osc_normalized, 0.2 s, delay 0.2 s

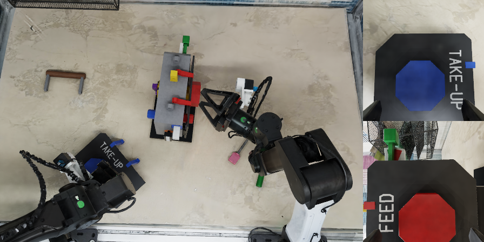R 370 -73 131, 54 84 0, 0 0 -100, 93. L 167 213 77, 52 18 -83, 65 -72 25, 81. Camera 33 -11 1002, 30 0 -95, 3 -100 1

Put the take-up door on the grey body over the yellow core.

[0.000, 0.000, 0.000, 0.000, 0.000, 0.000, -1.00, 0.025, 0.007, -0.034, -0.007, 0.000, -0.003, -0.73]
